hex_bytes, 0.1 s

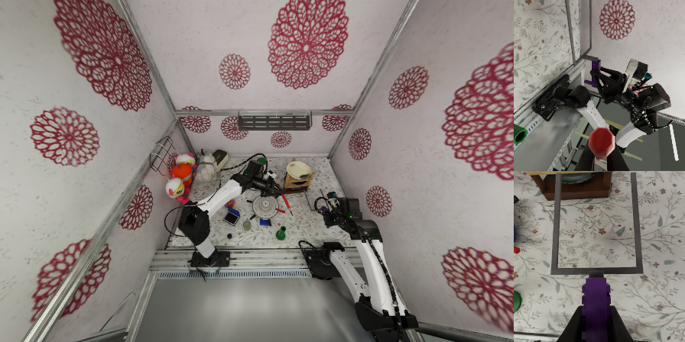R 350 706 299, -6 83 56, 100 1 10, 21. L 116 619 374, 92 31 -24, 34 -94 10, 11. Camera 897, 0 77 64, 100 1 0

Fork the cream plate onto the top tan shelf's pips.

7B88708177FA813816E7C8017FB806800800800FFF
